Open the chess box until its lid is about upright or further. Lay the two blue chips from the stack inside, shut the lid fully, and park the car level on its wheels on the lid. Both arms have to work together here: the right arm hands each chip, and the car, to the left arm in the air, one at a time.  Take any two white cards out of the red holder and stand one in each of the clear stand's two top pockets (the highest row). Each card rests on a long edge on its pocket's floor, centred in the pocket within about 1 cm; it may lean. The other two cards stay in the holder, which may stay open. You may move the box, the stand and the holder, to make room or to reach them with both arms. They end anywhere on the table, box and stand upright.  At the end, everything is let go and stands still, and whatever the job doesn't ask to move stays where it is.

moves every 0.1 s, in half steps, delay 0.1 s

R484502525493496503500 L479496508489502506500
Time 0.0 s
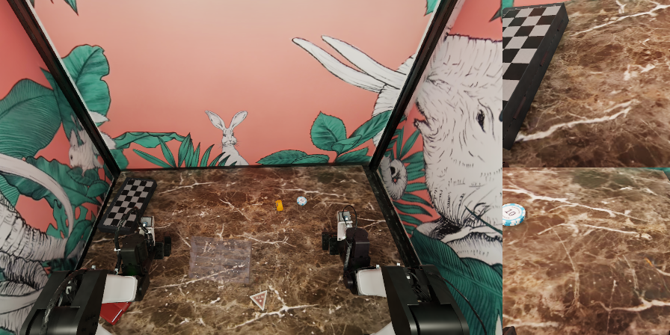C546 R570704372508545589599486498094 L410706369484544589598518509093

R470504550484492508500 L457494516479504512500
R462504564480490510500 L448486522476504516500
R453510567475488514500 L440480523475506518500
R449524558469488514500 L444490517468512518500
R450532549467488515500 L447498512465512515500
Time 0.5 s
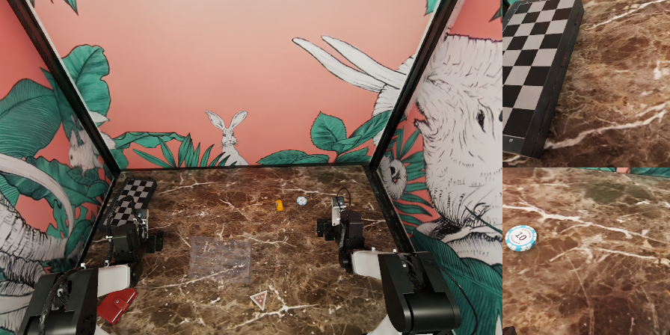C546 R565702386502552586599490504094 L400704373480554582596527506093

R448532548465488515460 L442502509463514514500
R446530548463488516460 L438512504459516511500
R448528543465488515479 L444520500459516509500
R444528543463488516500 L439522497458518507476
R440532540459488516500 L437522496456522504476
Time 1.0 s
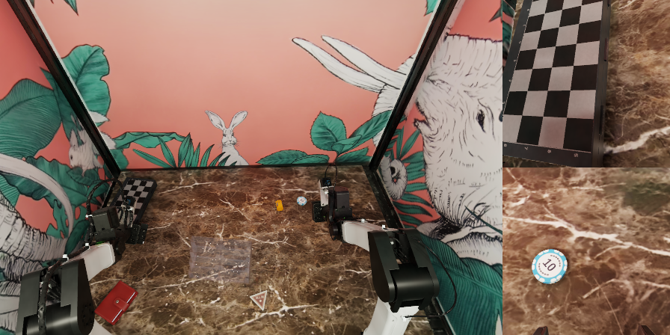C546 R556703400492564577599499512055 L387702377479567571594535495082

R446530533463490514500 L441518497460520502488
R462530508472494511500 L437518492461520500500
R481530484477496507500 L443520485462522495500
R490528478482498505500 L441518486463522493500
R491520486489500504500 L464516484472518494500
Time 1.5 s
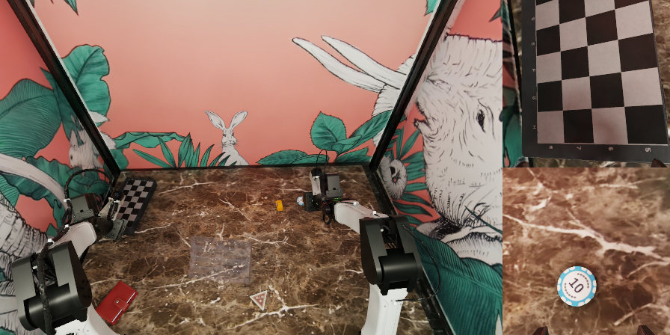C546 R550705405485573567599505516055 L370704379482580557592534480070

R492512495493500503500 L476516481476518492500
R492510497494500502500 L485518482479516489500
R493508498 L476514488481514490500
R493504498 L472512487486512490500
L481510488488510490500
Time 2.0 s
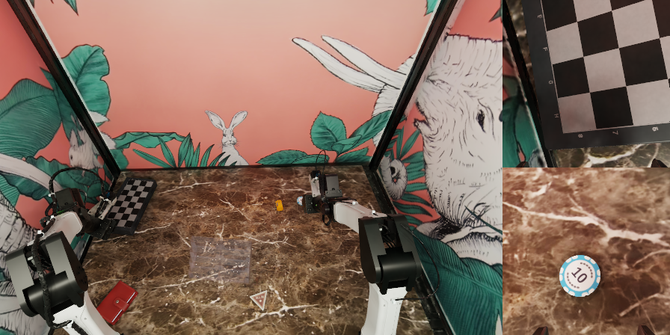C546 R549707404485575564599507515055 L363706377488587548591529470070

L488508492489510489500
L491506493490508491500
L489504493490508491500
L488504492491508493500
L489504493493506492500
